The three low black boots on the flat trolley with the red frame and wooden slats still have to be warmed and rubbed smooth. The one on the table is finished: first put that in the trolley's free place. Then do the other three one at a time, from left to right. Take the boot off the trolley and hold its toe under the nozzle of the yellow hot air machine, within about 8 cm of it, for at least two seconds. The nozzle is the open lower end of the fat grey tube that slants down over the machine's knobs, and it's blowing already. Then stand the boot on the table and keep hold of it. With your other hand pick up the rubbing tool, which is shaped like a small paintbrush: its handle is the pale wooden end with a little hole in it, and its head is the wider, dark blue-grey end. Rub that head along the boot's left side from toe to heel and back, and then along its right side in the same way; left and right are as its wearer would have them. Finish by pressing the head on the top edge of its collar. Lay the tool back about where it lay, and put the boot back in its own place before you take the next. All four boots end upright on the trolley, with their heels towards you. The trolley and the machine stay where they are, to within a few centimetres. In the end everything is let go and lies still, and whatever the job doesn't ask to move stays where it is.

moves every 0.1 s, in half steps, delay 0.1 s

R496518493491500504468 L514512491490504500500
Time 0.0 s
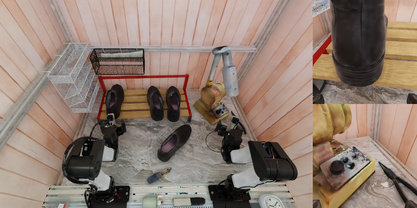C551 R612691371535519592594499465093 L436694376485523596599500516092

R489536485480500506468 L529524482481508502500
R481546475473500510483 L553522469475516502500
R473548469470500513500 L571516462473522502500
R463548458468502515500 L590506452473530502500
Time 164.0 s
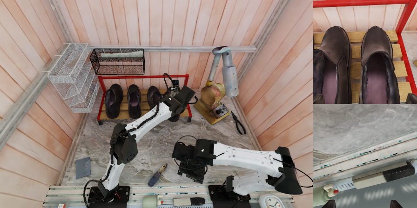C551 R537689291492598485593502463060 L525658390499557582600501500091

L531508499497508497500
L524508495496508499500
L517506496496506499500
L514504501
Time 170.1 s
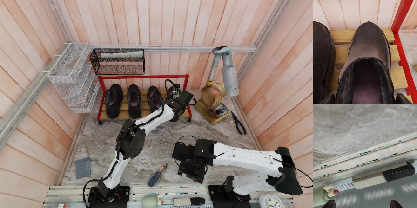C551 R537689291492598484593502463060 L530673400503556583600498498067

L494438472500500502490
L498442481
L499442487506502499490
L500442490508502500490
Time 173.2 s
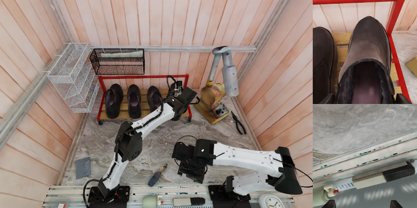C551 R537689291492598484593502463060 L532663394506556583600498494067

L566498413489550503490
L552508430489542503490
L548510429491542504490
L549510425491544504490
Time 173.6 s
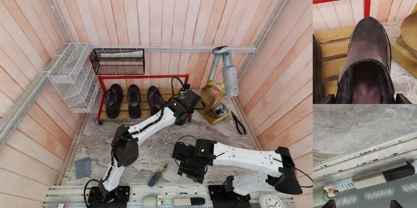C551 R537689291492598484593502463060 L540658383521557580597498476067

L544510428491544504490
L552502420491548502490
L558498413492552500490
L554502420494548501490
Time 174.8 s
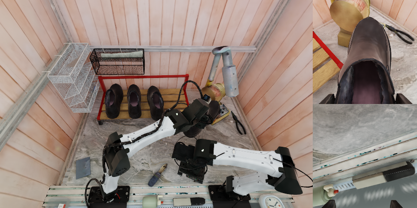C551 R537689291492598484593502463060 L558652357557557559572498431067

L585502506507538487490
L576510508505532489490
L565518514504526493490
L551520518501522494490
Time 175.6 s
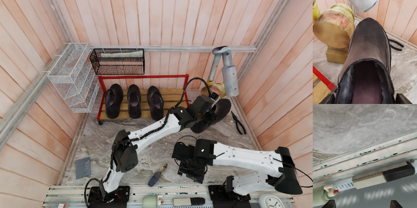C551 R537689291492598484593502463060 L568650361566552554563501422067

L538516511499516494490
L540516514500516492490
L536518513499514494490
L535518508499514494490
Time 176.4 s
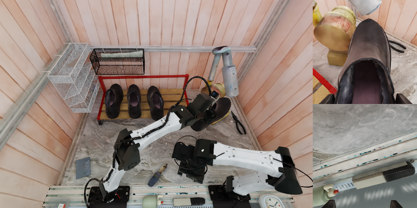C551 R537689291492598484593502463060 L569650363566551555563502422067

L533516500498516493490
L530516497498514493490
L522510493499512496490
L516500492499508496490
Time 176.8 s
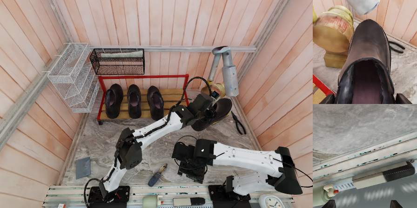C551 R537689291492598484593502463060 L571653364569551552560500420067

L508494494501506496490
L505494497
hold
hold
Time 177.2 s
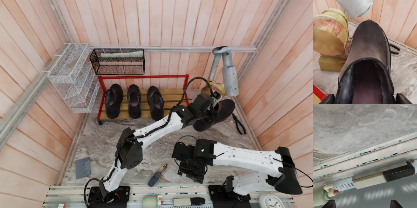C551 R537689291492598484593502463060 L573652364572549550557499418067

L496502499
L496502499
hold
hold
L498502500
hold
L498502500
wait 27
L487502493498510501490
L475504484498522501490
L451510480497530505490
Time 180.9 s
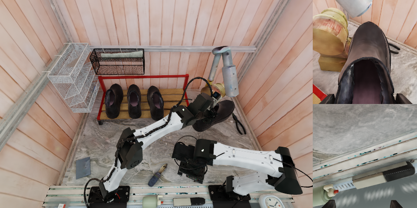C551 R537689291492598484593502463060 L573653363572550548556499417067

L429506479497536505490
L416488480500538500490
L411478475500540498490
L420480466501540496490
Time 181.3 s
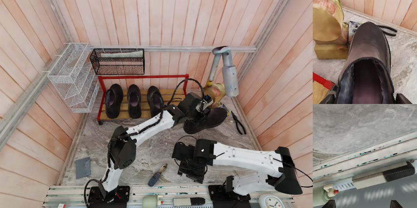C551 R537689291492598484593502463060 L561660363573557537546499411067

L425490461499540496490
L424506457494540499490
L422518457492538500490
L441516461492532500490
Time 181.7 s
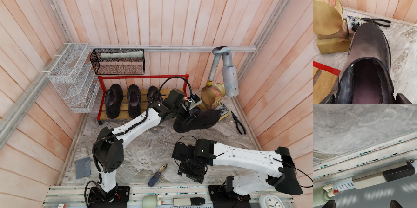C551 R537689291492598484593502463060 L548659362577557528535499406067

L439520456490532500490
L434522451490532500490
L421528444486534499490
L436522450486530499490
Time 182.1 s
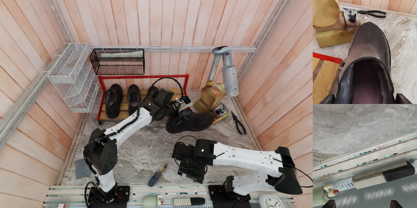C551 R537689291492598484593502463060 L537661361579558521527499404067

L437522446486530499490
L436528439486532497490
L422536432482534498490
L435532435480530497490
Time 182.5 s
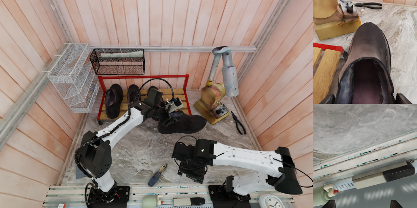C551 R537689291492598484593502463060 L526664360579559517520501402067

R483502502498504501500 L437530436481530495490
R468504505497510505500 L435532429481532493490
R453506507496514509500 L424538422479534493490
R453500507497512512500 L438532425479530493490
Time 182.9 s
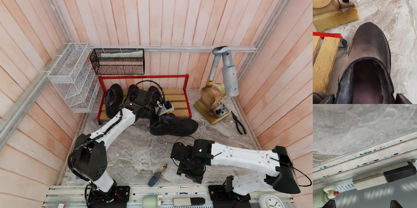C551 R535691291493598483592500461060 L514667358579561512514502401067

R442498509497516512500 L440532426480528491490
R434500511495518511500 L439532421479530487490
R425506511495520511500 L429536419477530484490
R440504508495516511500 L448528424475526486490
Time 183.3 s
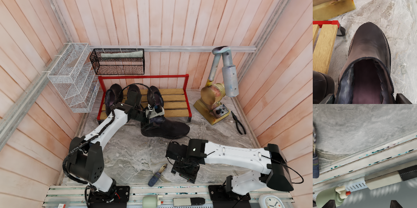C551 R528693293489598482589502455060 L502671357578562510508506400067

R436504509495518511500 L450528424475522484490
R425506513493520511500 L449526422476522482490
R427506513493518511500 L455524421472520479490
R424512517493520511500 L458522428470514478490
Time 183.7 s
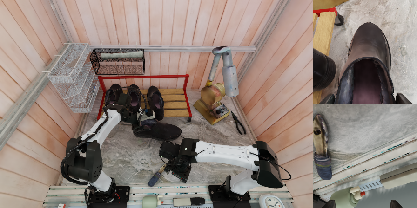C551 R520696294486597480586502448060 L491676356577564509503510401067

R430510518493520511500 L472518427471514476490
R429508520494520509500 L480516427467514476490
R437508522494518509500 L490514430465510473490
R448504520496514507500 L500510432463508473490
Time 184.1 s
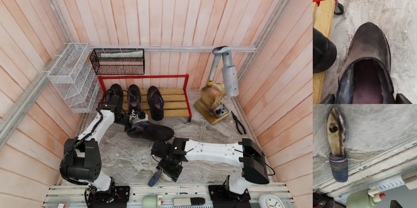C551 R511699296483596479582502442060 L482679356575565510501515401067

R458502521496512507500 L510510434461508472490
R462500520497512505500 L514506435459506472490
R467500517497510505500 L515506436459506472490
R474498512497508505500 L515506436458504471490
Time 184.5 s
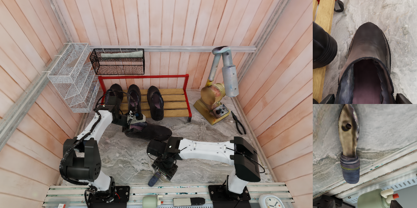C551 R506701298482596478579501439060 L479680356575566511500517401067

R478498513499508504500 L520506435458504471490
R478500515499508504500 L522506433456504471490
R475502517498508501500 L522506433456506471490
R478502515498506501500 L522504433456506471490
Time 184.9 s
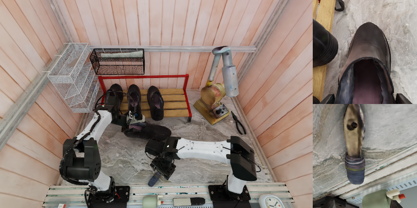C551 R504702298481596478578501437060 L479680356575566512500517402067

R482498514499506504500 L524504434456504471490
R487494509499504504500 L523502438458504471490
R490492508499504504500 L523496446463504473490
R490492508 L520486458473502477490
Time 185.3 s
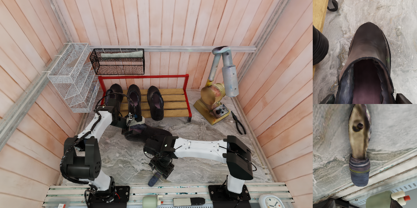C551 R503703299481596477577500436060 L479683353577564506500509400067

R490492508 L518480467480502479490
R492494508 L514480475485502484490
R495498505 L511484480489502487490
L507488487492500492490
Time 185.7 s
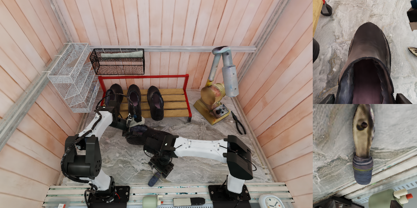C551 R502702300480595477576501435060 L481682350581559501500502400067

L504492493495500495490
L500496498
hold
hold
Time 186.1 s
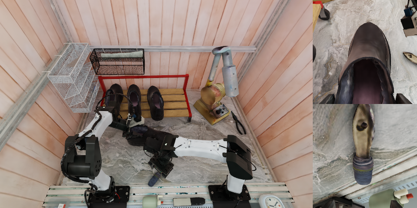C551 R502702300480595477576501435060 L482680348583556499499499400067

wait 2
R494516501 L502516511506500499490
R490534500 L502532519513500499490
R490554500 L501550515509500498490
R496568499 L500562510
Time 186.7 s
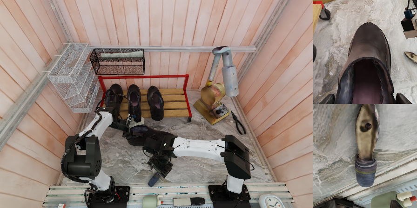C551 R500705301479595477576501435060 L482682349583555500500500400067

R503572497 L500558502500500500490
R503564497 L500546498498500500490
R500544498 L500528498
R500532498 L496526499500500502490
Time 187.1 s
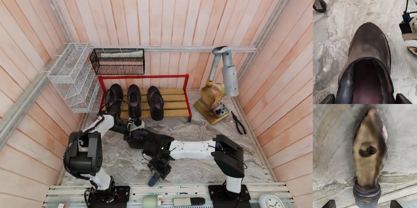C551 R500714301480595477576500435060 L482690348583555499500498400067

R502528499 L492528500
R507528496 L488530499499500506490
R510526494 L488530497498500508490
R512522495 L488534497500502510490
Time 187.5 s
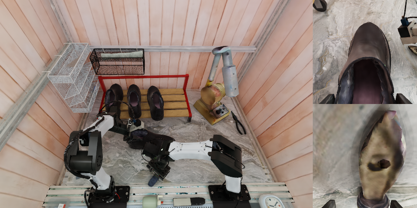C551 R499717301478595478576502435060 L481691348584555499500498400067

R512516495 L488534497499502512490
R512514495 L488534497499500512490
R514514493499498496460 L488534497497500512490
R514514493499498496460 L488534497497500512490
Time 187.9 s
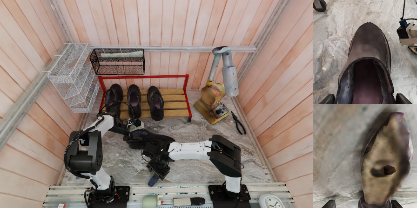C551 R499718301478595478576502435051 L481691348584554499500498400067

R514510495499498496460 L488534497497500512490
R511510497499498496468 L490534498497500512490
R511510497499498496468 L490534498497500512490
R511510497499498496468 L490534498498500510490
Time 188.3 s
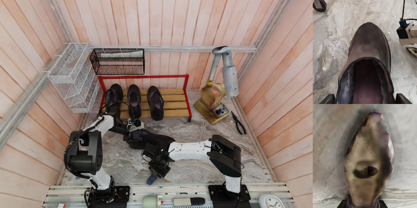C551 R499719301478595477576502435033 L481691348584554499500498400067

R511508497 L492526498498500508490
R511508497 L494522499499500504490
R511508497 L498516500500500502490
R511510497 L498516500
R511508497 L498516500
R511508497 L498516500
R511508497 L498516500
R511508497 L498516500
R511508497 L498516500
R511508497 L498516500
R511508497 L498516500
R509508496 L498516500
R527484490497498489490 L508488502503502497490
R545460484494498480490 L516460502504502491490
R552430490509496481490 L518444492505502489490
R551402500524492487490 L520428484506502485490
R553376509542476496490 L519426463508502485490
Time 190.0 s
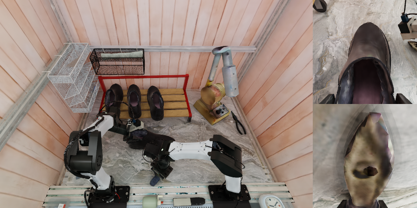C551 R505717300486596476576495435033 L481691348584554499500498400067

R560364515552460498490 L518428441506502485490
R566382541552446496490 L518440416504502484490
R570404568549438491490 L520454402497502485490
R568426594545434486490 L520464402497502485490
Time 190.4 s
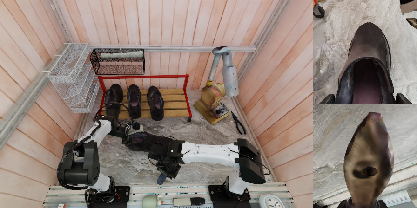C551 R512700301489599494586506450033 L481687340584554501500502400067

R564436610544434482490 L520466410497502485490
R561436615542432479490 L517470428499502485490
R559432615542430477490 L518476443499502485490
R554432616541432475490 L515490464499502487490
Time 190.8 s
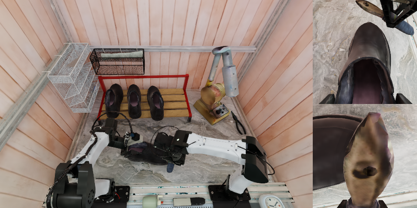C551 R522695316498600508597504477033 L481687327584554500500501400067

R550434619541434473490 L512502482498502491490
R535448620542440471490 L504514499501502496490
R520464620542446469490 L496524507502500500490
R498494604538456470490 L497518505501500502490
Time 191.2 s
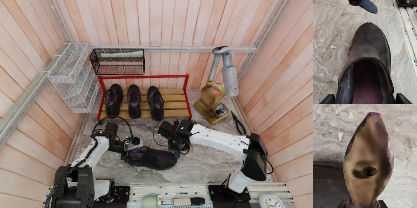C551 R529690332506597523600493504033 L481691323584554499500498400067

R480518590534464471490 L495518503
R468526573528472476490 L498518501
R463522561527476482490 L498518501
R465512543522480487490 L498516501503502505490
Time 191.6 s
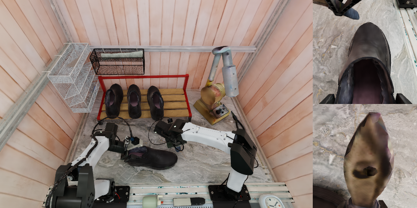C551 R528698342517593533595476519033 L481691323585553499501497400067

R468506529519484490490 L498518501503502505490
R474490523515488496490 L498518501503502505490
R480480522515492499490 L498518501503502505490
R484472523514496501490 L498518501503502505490
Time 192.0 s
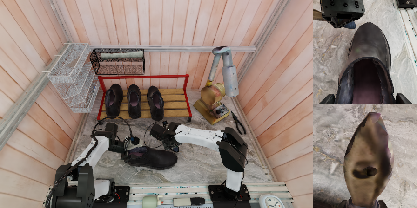C551 R526703344520591536592470525033 L481691323585553499501497400067

R487470521514496501490 L498518501503502505490
R489470522514498501490 L498518501503502505490
R489472518512498501490 L498518501503502505490
R490476514510498500490 L498518501503502505490
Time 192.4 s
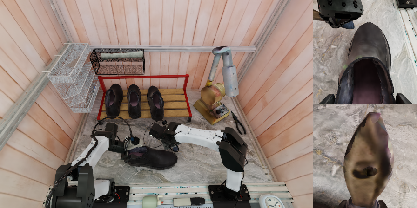C551 R525702345519590538592470525033 L481691323585553499501497400067

R496484509506498499490 L498518501503502505490
R501492504 L498518501503502505490
R502496500 L498518501503502505490
L498518501503502505490
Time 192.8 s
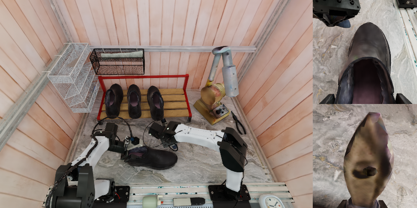C551 R524700347519589542592469525033 L481691323585553499501497400067

L498518501503502505490
L498518501503502505490
L498518501503502505490
L498518501503502505490
R498506475493502502490 L498518501503502505490
R493512451487504503490 L498518501503502505490
R475514449485502511490 L498518501503502505490
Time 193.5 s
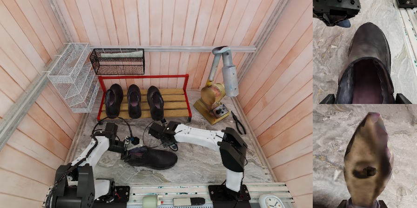C551 R523700346519589542591468526033 L481691323585553499501497400067

R460516453483502519490 L498518501503502505490
R453516474484508525490 L498518501503502505490
R451516490483510529490 L498516501503502505490
R439516489471516534490 L498516501503502505490
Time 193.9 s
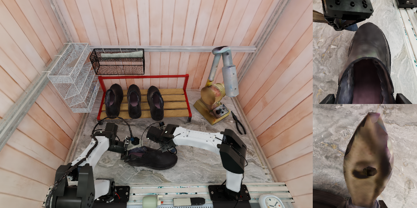C551 R521700341517591538592471527033 L481691323585553499500497400067

R430518483460520538490 L498516501503502505490
R410516482454522546490 L497518503503502505490
R403516477451524548490 L497518503
R392512472449522551490 L497516503
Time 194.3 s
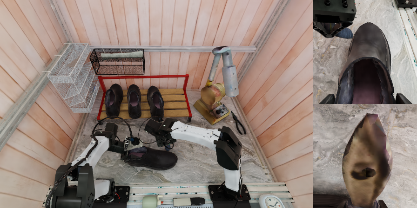C551 R513700345507595529597486521033 L481691323585553498500498400067

R386510468449522551490 L497516503
R383508466448520553490 L497516505
R383506466446520553490 L497516505
R410506462455514543490 L499516506
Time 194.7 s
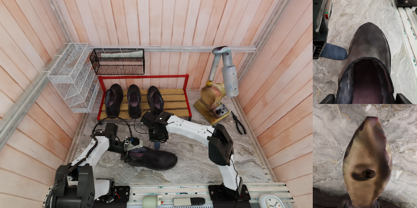C551 R499699347489598516599509510033 L481691323585553498499498400067

R406504463453512542490 L499516506
R400504464452512544490 L499516506
R381506463445514550490 L497518505
R380510461443514550490 L497518505
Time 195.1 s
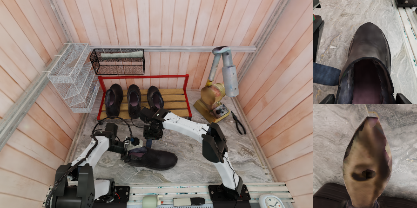C551 R488700347474596505597526500033 L481691323585553498499498400067

R383512455439512549490 L497518505
R382512451437510549490 L499516506
R393514450440508543490 L499516506
R400512445446504538490 L499516506
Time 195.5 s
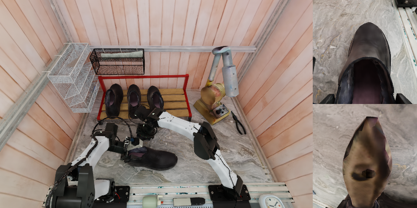C551 R475703348457590491590542484033 L481691323585553498499498400067

R442510449459500523490 L497516505
R482510456471498508490 L497516505
R517504463485492494490 L497516505
R539502468493490488490 L497516505503500505490
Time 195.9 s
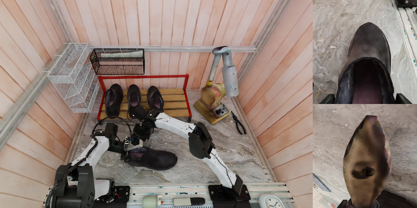C551 R468705348450585485585546475033 L481691323585553498500498400067

R561498469501484480490 L497516505503500505490
R581492470509478473490 L497516505503500505490
R599484466516474469490 L497516505503500505490
R608476462521472466490 L497516505
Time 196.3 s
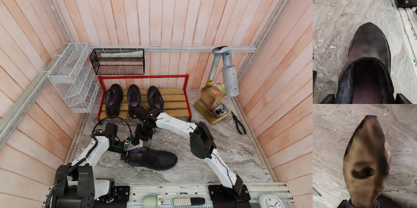C551 R475706348458590489590540481033 L481691323585553498500498400067

R615474460522472462490 L497518505
R613474459520470462490 L497518505
R584484460511476470490 L497518505
R584490460510474467490 L497518505
